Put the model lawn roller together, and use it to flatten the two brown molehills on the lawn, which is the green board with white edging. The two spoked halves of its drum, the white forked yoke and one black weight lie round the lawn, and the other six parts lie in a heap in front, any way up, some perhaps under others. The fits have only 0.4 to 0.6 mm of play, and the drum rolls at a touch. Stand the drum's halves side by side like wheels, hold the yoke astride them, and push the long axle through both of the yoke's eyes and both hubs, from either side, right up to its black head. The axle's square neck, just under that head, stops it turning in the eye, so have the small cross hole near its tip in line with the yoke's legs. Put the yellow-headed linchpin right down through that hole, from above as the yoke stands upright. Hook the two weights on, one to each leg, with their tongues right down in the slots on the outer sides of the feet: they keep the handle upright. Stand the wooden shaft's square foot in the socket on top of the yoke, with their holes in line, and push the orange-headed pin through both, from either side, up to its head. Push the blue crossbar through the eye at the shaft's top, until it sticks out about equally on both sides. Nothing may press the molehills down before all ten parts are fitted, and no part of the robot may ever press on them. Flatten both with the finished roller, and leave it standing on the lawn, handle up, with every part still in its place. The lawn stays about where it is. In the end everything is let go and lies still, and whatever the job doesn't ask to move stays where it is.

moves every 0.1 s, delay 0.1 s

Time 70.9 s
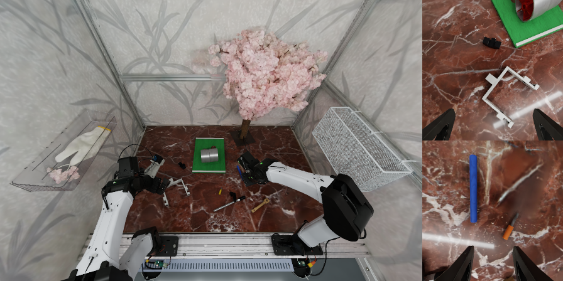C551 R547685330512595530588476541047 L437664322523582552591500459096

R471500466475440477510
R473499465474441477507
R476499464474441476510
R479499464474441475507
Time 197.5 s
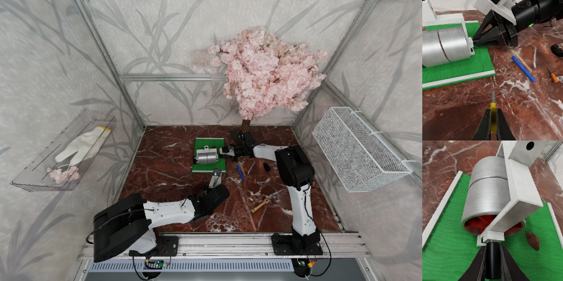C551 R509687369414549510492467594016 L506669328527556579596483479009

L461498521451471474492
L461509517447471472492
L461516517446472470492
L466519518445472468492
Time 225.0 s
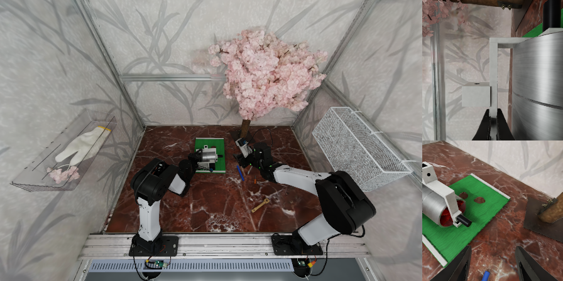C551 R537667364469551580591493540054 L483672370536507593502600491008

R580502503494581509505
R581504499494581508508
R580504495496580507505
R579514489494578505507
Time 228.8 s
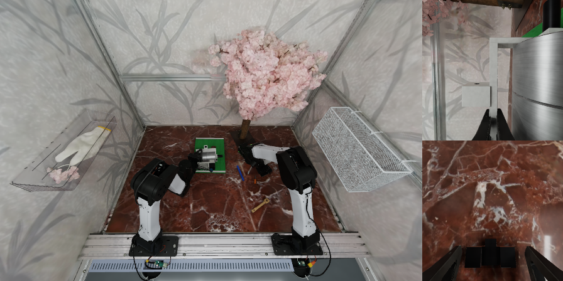C551 R582695354570569515523498403073 L482672369535507593502600492008

R497505501
R497505500
R498504500
R499503499
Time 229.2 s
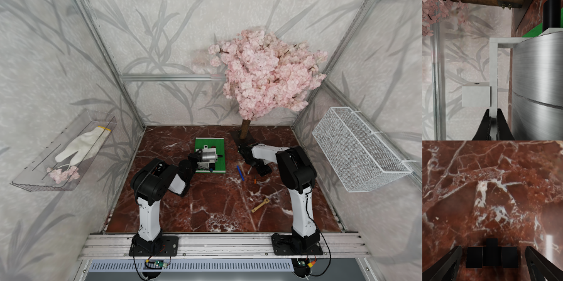C551 R582696355570570516522499403073 L482672369535507593502600492008

R499502499
hold
hold
hold
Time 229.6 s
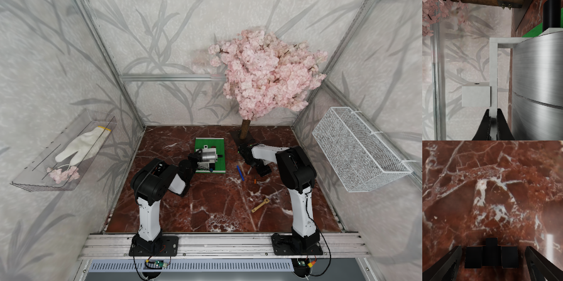C551 R581697354570570516522500402073 L482672369535507593502600492008

hold
R500500501500500500460
R501500501500499500460
R501500501499499500460
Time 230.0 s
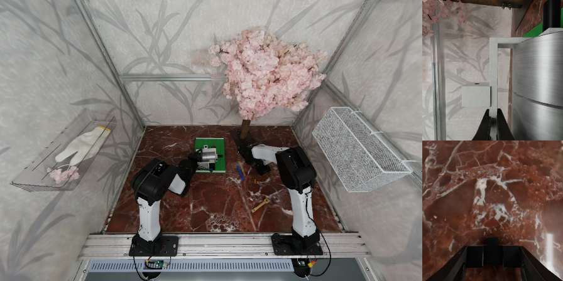C551 R581697354569570516522500402054 L482672369535507593502600492008

R501500501499499500460
R500500501499499500460
R500500501499499500460
R500490500
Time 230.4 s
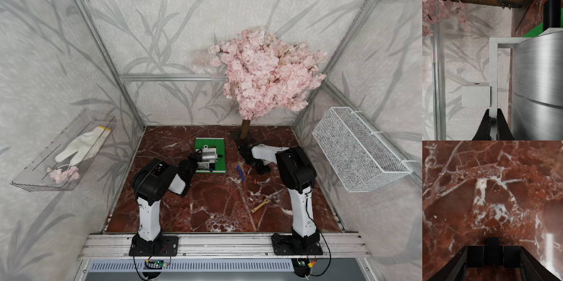C551 R581697354569570516523499403054 L482672369535507593502600492008

R500480500
R500471500
R500463501
R500464503
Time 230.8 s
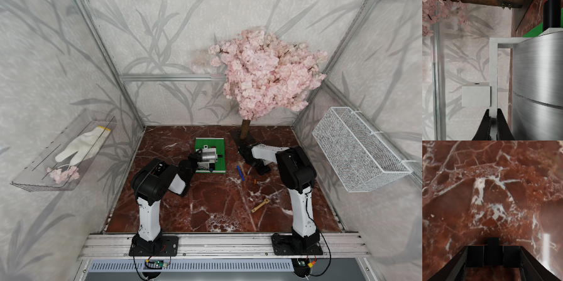C551 R581695354569571513523496403054 L482672369535507593502600492008

R500467504504500500490
R501473503503500500490
R501478503503500499490
R501479504504500500490
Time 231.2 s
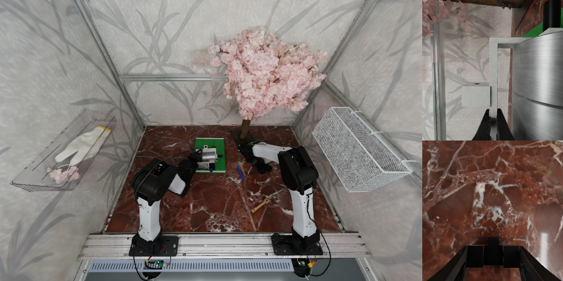C551 R581693353569571513523496403054 L482672369535507593502600492008

R500479505504500500490
R500480505504500500490
R500485504503500499490
R501493501
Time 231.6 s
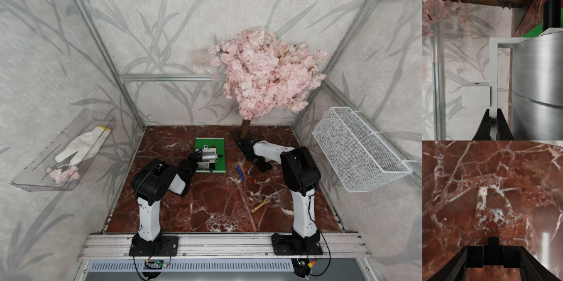C551 R581688355568572515523499403054 L482672369535507593502600492008

R502499499
R503501500
R502501501
R502501501
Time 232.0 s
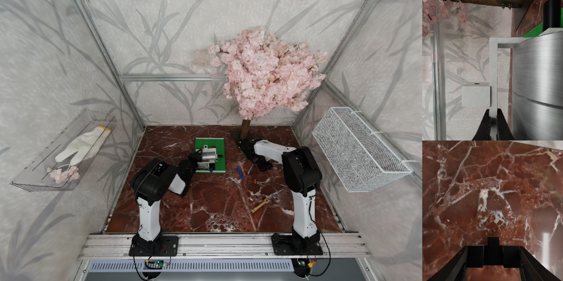C551 R581687354569571515523499403054 L482672369535507593502600492008

R501502500
R501502500
R500503500
R500503500
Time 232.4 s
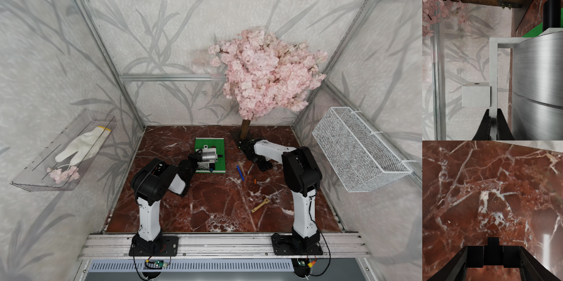C551 R581687355569570516523499403054 L482672369535507593502600492008

R500503500
R500503500
R495491500500498501490
R491480501500496501490
R482469506503479503490
R473460511506461505490
R464458514509445506490
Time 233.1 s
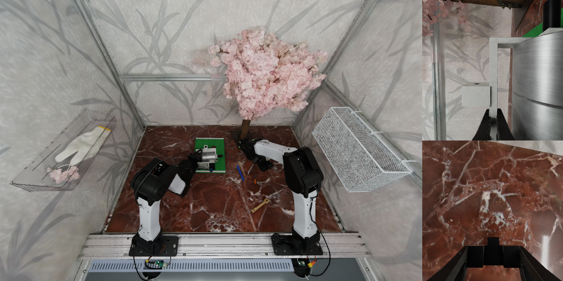C551 R579681353564571529541500409054 L482672369535507593502600492008

R458461523511437507490
R451472532511432508490
R444479537511429508490
R437481539513427509490
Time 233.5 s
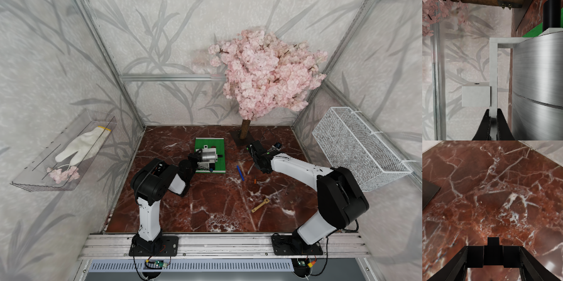C551 R571676354532574559585506447054 L482672369535507593502600492008

R432477539515425511490
R427475536518423512490
R423472532519421514490
R422474527521420514490
